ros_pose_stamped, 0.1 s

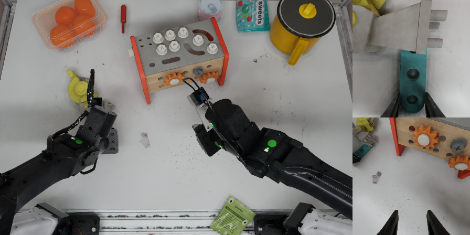R 248 -62 149, 50 40 -77, 62 -79 -1, 38. L 252 209 15, 40 1 -91, 3 -100 0, 33. Camera 12 10 876, 33 -1 -94, 0 -100 1
right_pose: {position: {x: 0.2479, y: -0.0616, z: 0.1491}, orientation: {x: -0.889, y: -0.305, z: -0.322, w: 0.113}}
right_gripper: {position: 0.0383}
left_pose: {position: {x: 0.2523, y: 0.2095, z: 0.0150}, orientation: {x: -0.978, y: -0.015, z: -0.206, w: 0.002}}
left_gripper: {position: 0.0326}

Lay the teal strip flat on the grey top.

right_pose: {position: {x: 0.2478, y: -0.0618, z: 0.1488}, orientation: {x: -0.889, y: -0.305, z: -0.322, w: 0.113}}
left_pose: {position: {x: 0.2301, y: 0.2114, z: 0.0168}, orientation: {x: -0.980, y: -0.028, z: -0.198, w: 0.005}}
left_gripper: {position: 0.0000}
